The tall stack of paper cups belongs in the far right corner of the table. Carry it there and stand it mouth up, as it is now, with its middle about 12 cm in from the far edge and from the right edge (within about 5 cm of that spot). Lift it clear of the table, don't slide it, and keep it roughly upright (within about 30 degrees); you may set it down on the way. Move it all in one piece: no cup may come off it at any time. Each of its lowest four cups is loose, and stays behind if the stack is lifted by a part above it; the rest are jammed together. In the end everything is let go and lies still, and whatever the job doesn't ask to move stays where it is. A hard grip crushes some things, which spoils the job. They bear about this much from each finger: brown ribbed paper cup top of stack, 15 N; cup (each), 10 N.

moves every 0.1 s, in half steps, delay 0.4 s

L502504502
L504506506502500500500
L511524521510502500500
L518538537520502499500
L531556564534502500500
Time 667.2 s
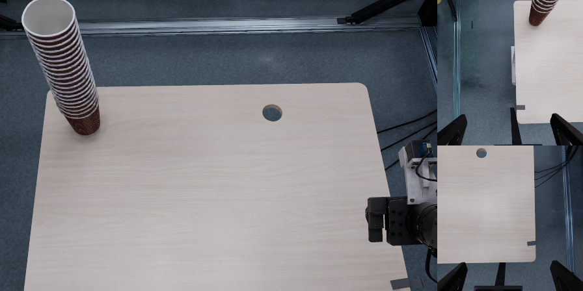C563 R589698319499587548600498505095 L412697316500587549600499502094

L538558588548502498500
L543562614560502499500
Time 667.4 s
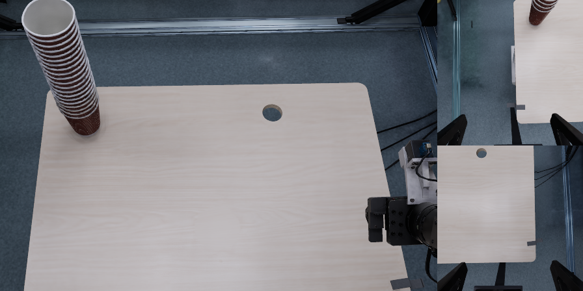C563 R589698319499587548600498505095 L412699316500587549600499502094

L542558630568500499500
L541550642576500498500
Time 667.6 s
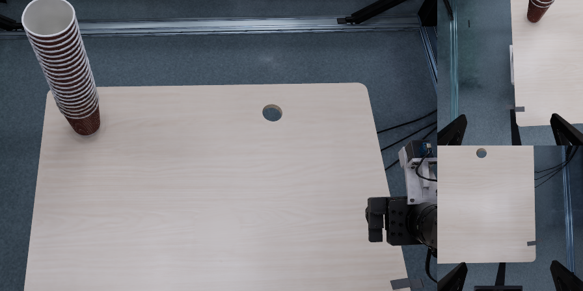C563 R589698319499587548600498505095 L415706318502586550600498500094

L541540648580498496500
L541530654584498496500
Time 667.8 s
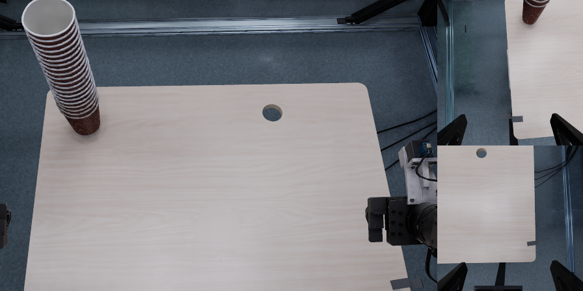C563 R589698319499587548600498505095 L419716322504583556600497496094

L543526658584500496500
L543520656586500494500
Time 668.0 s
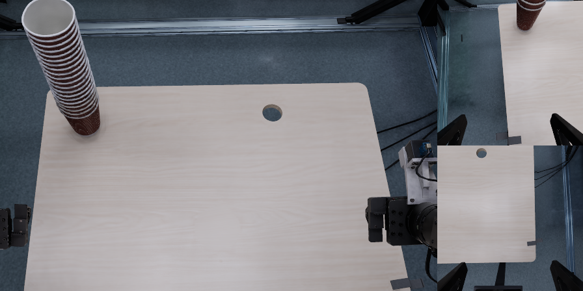C563 R589698319499587548600498505095 L424727329506577564600498494094

L543512656588502492500
L541504656590502492500
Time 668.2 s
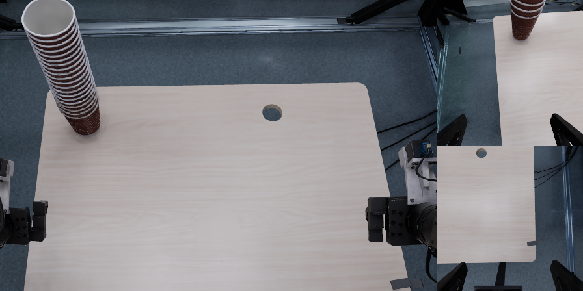C563 R589698319499587548600498505095 L427736338507568573600498493094

L541500654590502492500
L534484636584502492500
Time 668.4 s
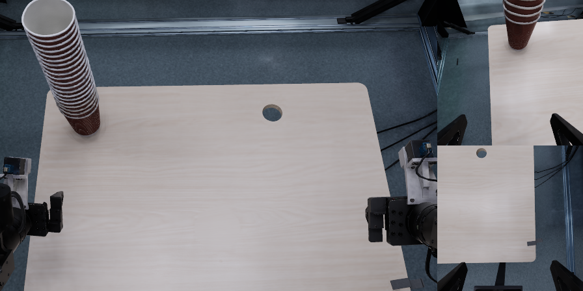C563 R589698319499587548600498505095 L431745347508559580600499491094

L528456621578502492500
L516416587568502493500
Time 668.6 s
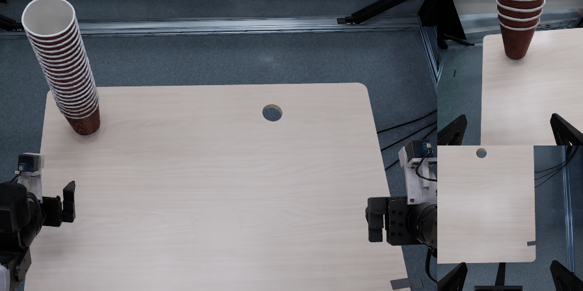C563 R589698319499587548600498505095 L433752356509549587599499490094

L509406556554500495500
L505426528538500496500
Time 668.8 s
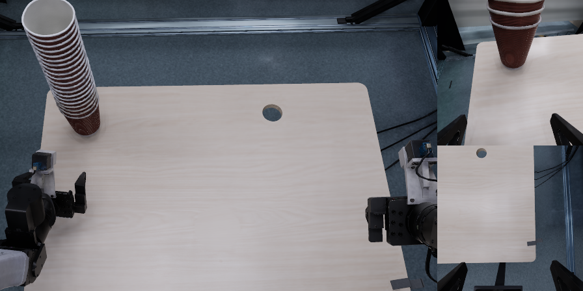C563 R589698319499587548600498505095 L436763365510540591599500489094

L503456514522500497500
L502480508512500499500
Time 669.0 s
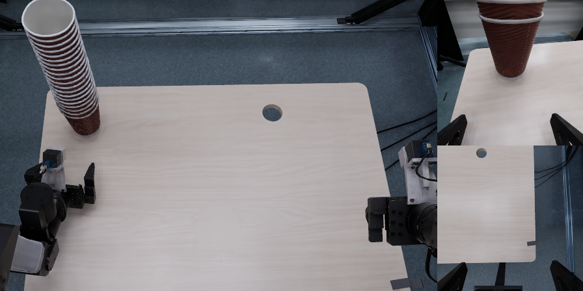C563 R589698319499587548600498505095 L438762373511526596599500488094

L502486506508500498500
L502488506508500498500
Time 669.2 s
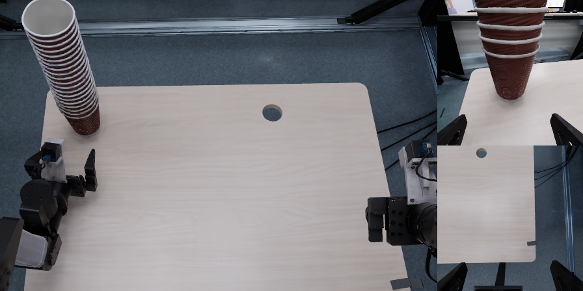C563 R589698319499587548600498505095 L438755376512515598599500488094

L502488506508500498500
L502490504506500498500
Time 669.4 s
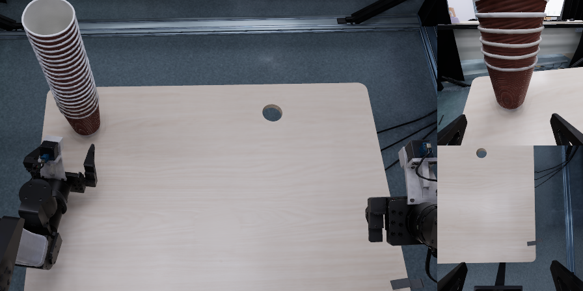C563 R589698319499587548600498505095 L438754376512514598599500488094

L502492504
L502496502
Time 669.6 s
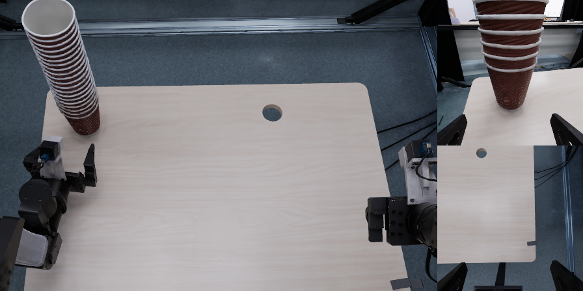C563 R589698319499587548600498505095 L438754376512513598599500488094

hold
hold
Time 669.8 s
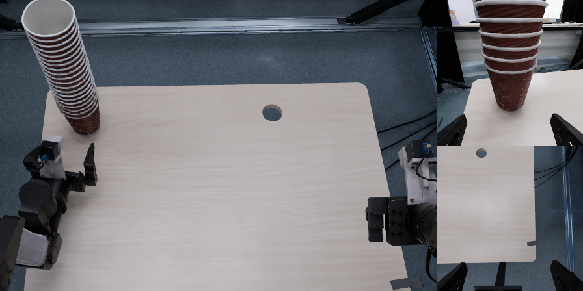C563 R589698319499587548600498505095 L438753377512511599599500488094

hold
hold
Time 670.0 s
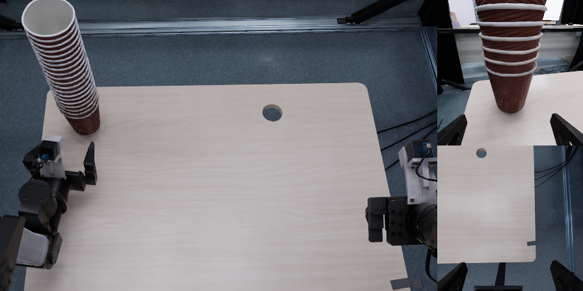C563 R589698319499587548600498505095 L438753377512510599599500488094

hold
L502506508
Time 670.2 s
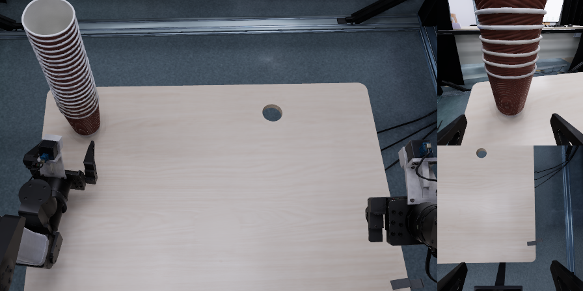C563 R589698319499587548600498505095 L438752377512510599599500488094

L503510516
L506514536504500500500
L510518549506502500500
L509516560510502498500
L511508565514502499500
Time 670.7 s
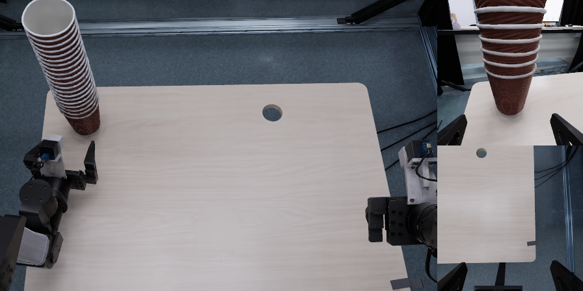C563 R589698319499587548600498505095 L439753378512509599599500488094

L511496565516502497500
L509492562514500497500
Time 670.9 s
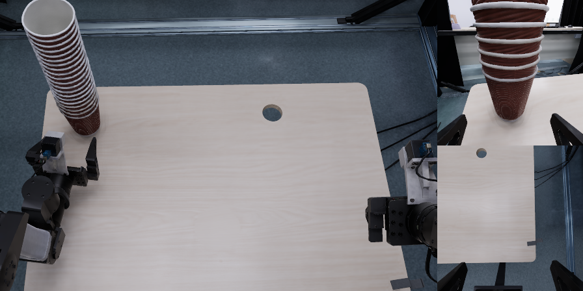C563 R589698319499587548600498505095 L439754382512508599599500488094

L508492550508500498500
L508494542
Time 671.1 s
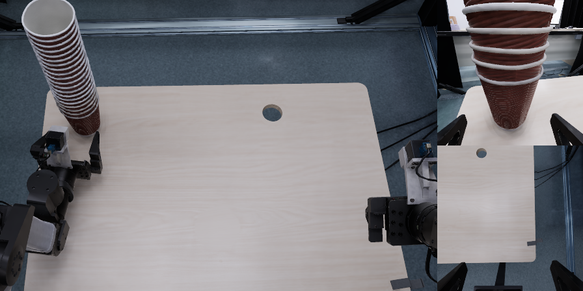C563 R589698319499587548600498505095 L440756388512505599599500488094

L505502528
L503512520494500500500
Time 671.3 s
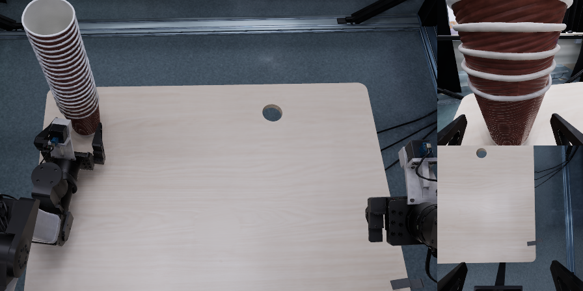C563 R589698319499587548600498505095 L441756393512500599599500488094

L500522510492500502500
L500524504492500502500
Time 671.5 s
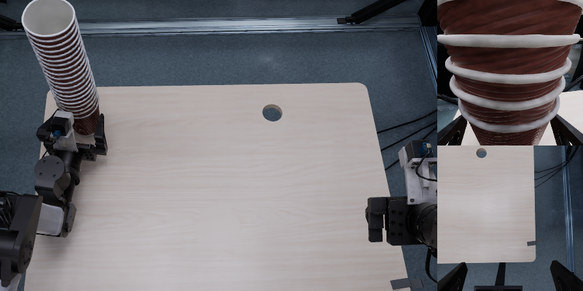C563 R589698319499587548600498505095 L441754397512496599599500488094

L500522502492500502500
L500516502494500502500
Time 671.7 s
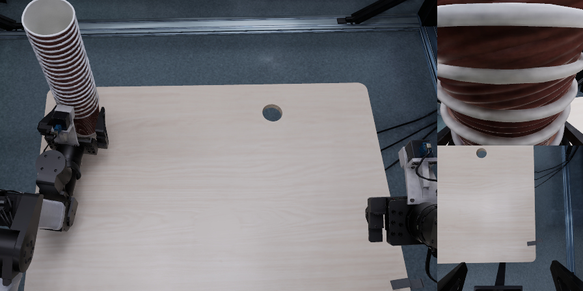C563 R589698319499587548600498505095 L442752399512495599599500488094

L500514502494500502500
L500514502494500502500
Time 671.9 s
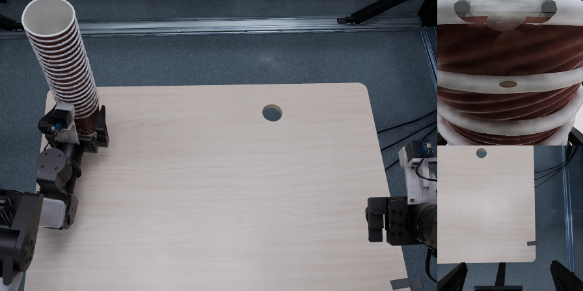C563 R589698319499587548600498505095 L442753399512496599599500488094

L500512502
L500510500
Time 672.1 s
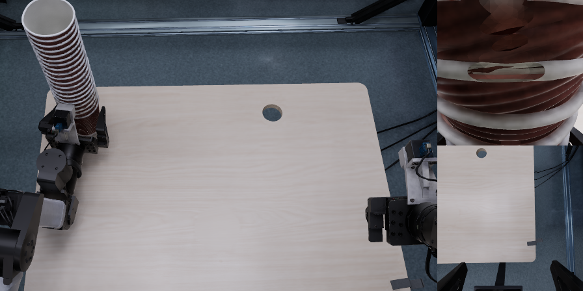C563 R589698319499587548600498505095 L442753399512496599599500488094

L500506500
hold
